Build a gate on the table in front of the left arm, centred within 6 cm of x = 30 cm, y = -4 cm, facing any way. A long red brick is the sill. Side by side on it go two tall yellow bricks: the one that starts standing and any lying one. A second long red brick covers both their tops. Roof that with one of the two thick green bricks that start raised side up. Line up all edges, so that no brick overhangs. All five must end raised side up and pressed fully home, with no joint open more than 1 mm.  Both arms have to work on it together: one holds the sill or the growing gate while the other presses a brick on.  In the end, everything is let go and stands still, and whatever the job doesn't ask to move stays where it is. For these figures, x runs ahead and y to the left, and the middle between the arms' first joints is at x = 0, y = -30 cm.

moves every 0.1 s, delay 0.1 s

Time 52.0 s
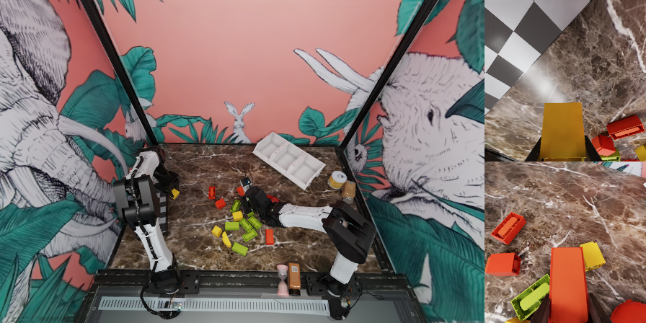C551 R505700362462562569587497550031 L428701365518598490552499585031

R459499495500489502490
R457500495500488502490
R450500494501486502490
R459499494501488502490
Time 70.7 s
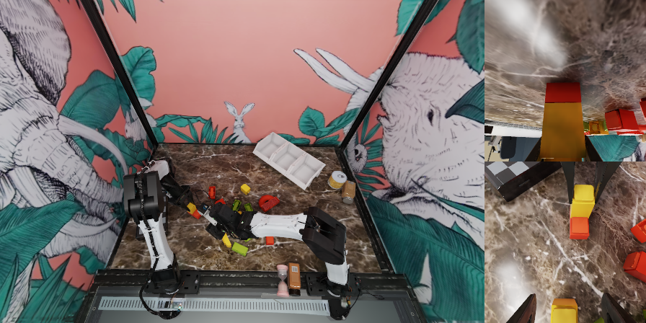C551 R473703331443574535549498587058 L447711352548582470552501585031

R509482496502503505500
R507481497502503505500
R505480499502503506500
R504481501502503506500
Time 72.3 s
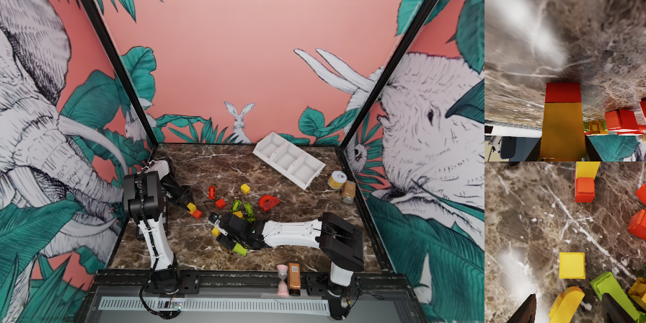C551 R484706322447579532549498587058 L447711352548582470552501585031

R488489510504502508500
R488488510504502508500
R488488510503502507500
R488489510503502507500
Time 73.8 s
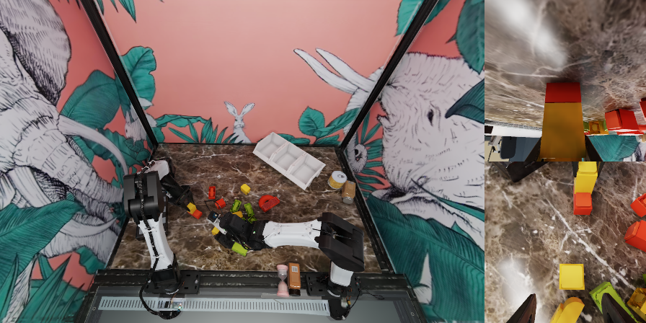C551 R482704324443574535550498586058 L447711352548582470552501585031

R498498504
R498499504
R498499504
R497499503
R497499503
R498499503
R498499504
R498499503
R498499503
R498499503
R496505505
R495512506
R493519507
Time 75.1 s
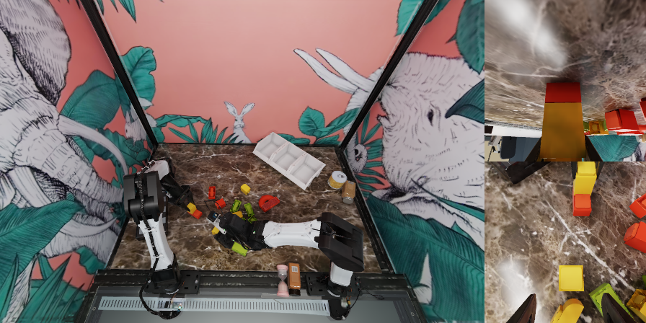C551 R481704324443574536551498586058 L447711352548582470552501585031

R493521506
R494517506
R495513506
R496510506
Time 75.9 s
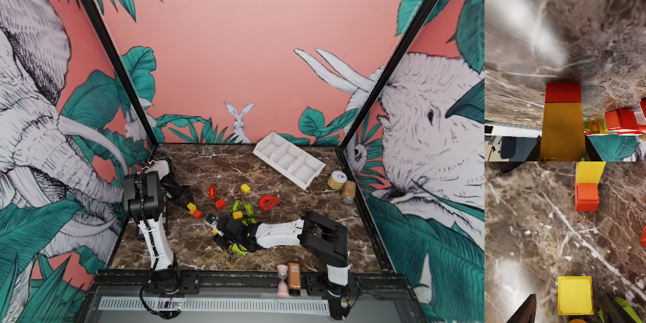C551 R478714326442573536551498586058 L447711352548582470552501585031

R498508504
R498508504
R498506504
R498504504
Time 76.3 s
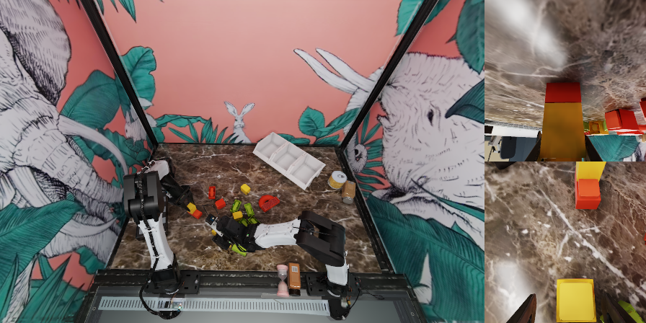C551 R478716326443574536551498586058 L447711352548582470552501585031

R499502503
R499501503
R499501503
R499501503
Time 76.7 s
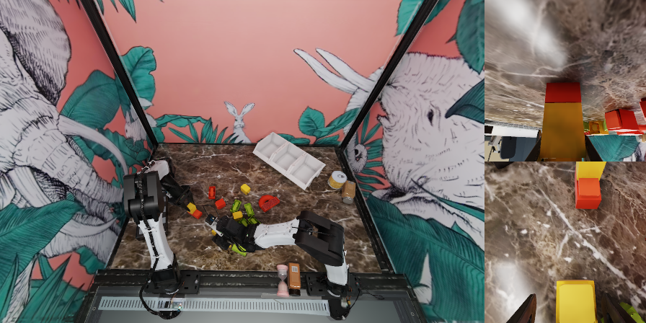C551 R477716326443573536551498586058 L447711352548582470552501585031

R499502503
R499502503
R500502503
R500501503
R500501503
R500501503
R499501502
R499501502
R499501502
R499501502
R499501502500500500460
R499501501500500500460
R499500500500500501463
R499500500499499500471
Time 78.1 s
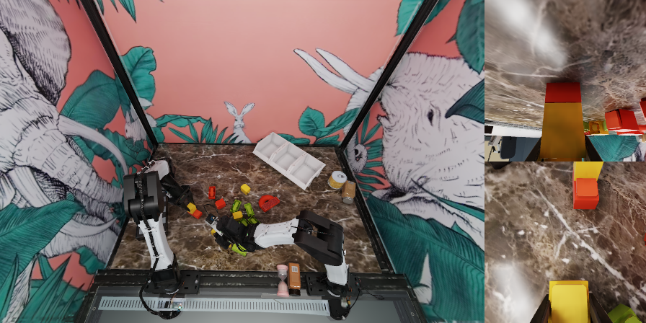C551 R477716327443573537552498586031 L447711352548582470552501585031

R499488500499499500471
R499477500500499500471
R495463503
R492449507
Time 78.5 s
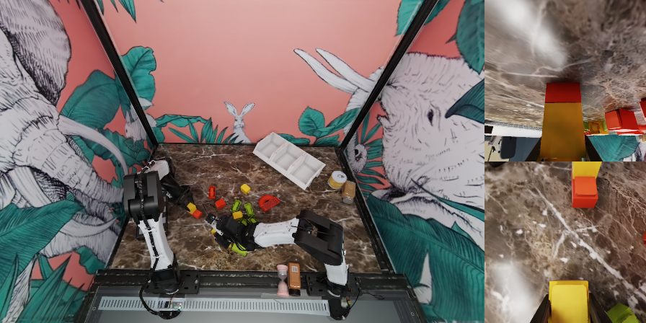C551 R478716327444575536552498585031 L447711352548582470552501585031

R491447507
R487452514
R484464519501500500490
R487476516
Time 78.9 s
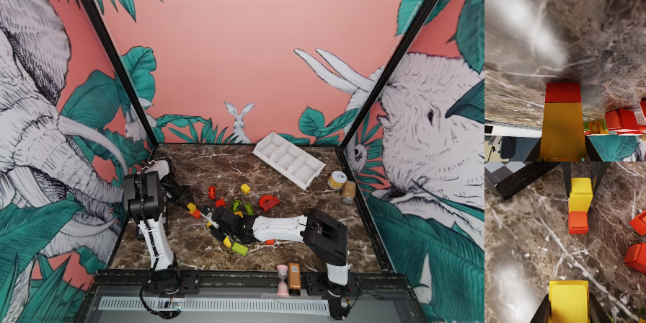C551 R473703331442572537553498585031 L447711352548582470552501585031

R483491519
R483508519499498494490
R486512515498498494490
R488510515499499495490
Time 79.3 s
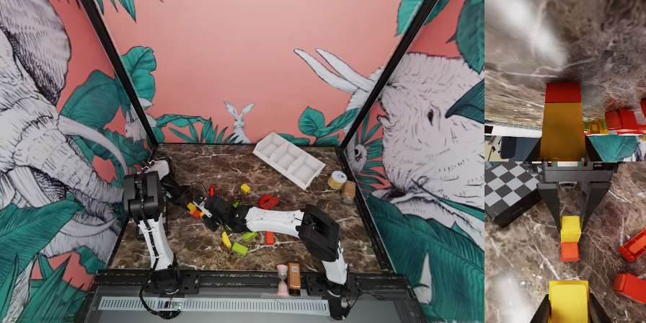C551 R465700341442572539554498584031 L447711352548582470552501585031

R489506513500499496490
R488503511
R490505511502500498490
R493506509502501497490
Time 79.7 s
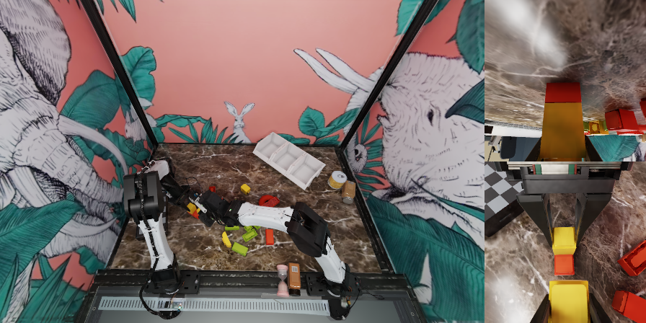C551 R461702345444573539555497584031 L447711352548582470552501585031

R494504508502500498490
R494504506
R495503504
R494502504501499499490
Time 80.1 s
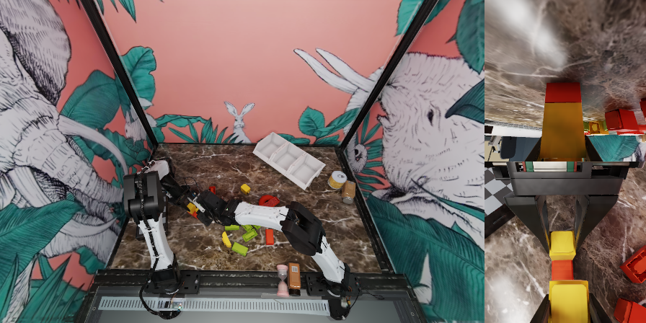C551 R460704346445573540555496584031 L447711352548582470552501585031

R494502502500498499490
R493502501
R495501500499498500490
R495502499
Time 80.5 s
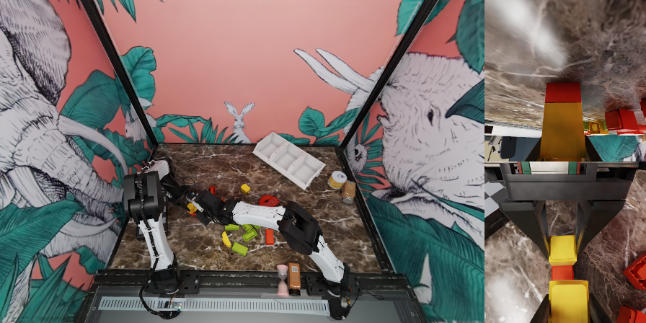C551 R458705347445573540555496584031 L447711352548582470552501585031

R496502499
R496501499
R497500499
R497498499
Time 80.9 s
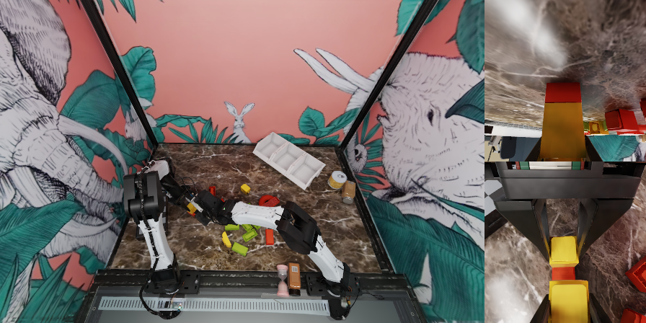C551 R457706347445573539554496584031 L447711352548582470552501585031

R498498499
R498498499
R498498499
R498498499
R498498499
R498498499
R498498499
R498499499
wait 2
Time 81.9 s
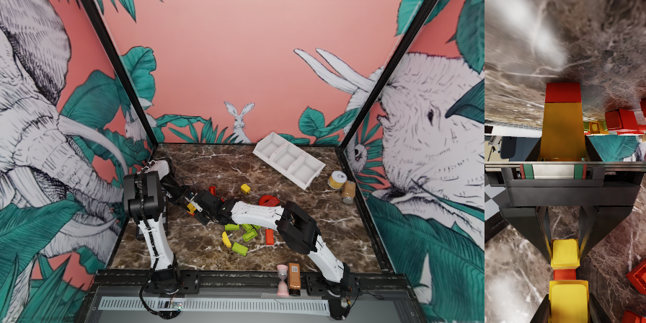C551 R456705347444573539554497584031 L447711352548582470552501585031

R501502499
hold
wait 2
R498503500499499499490
R496504501
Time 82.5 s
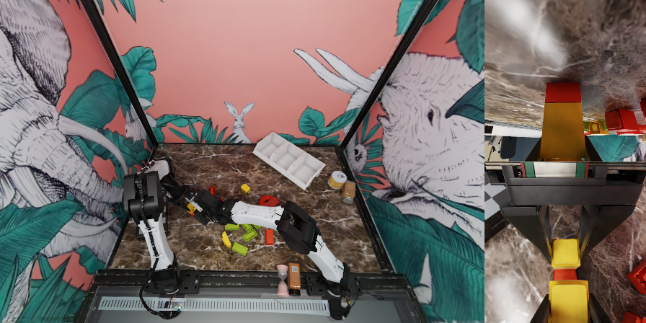C551 R456705347444573538554497584031 L447711352548582470552501585031

R493507502
R492508502
R493509502
R493508502
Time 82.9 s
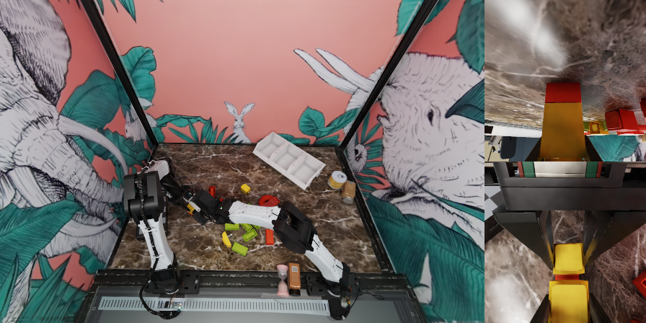C551 R454708348444574538553497585031 L447711352548582470552501585031

R496507501
R498507500
R499506500
R499507500
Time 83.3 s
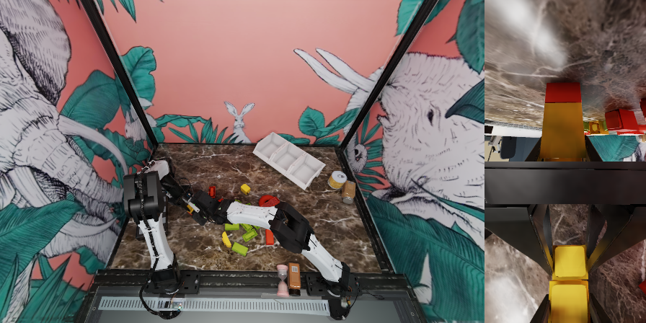C551 R453710348445575537553497585031 L447711352548582470552501585031

R499509500
R500509499
R500509499
R500509499
R500508499
R500508499
R500508499
R500508499
R500508499
R500508499
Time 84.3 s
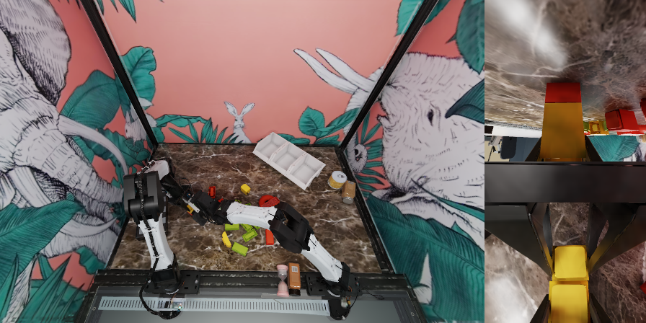C551 R453711348444574538553497585031 L447711352548582470552501585031

R501508499
R501507499
R501507499
R501507499
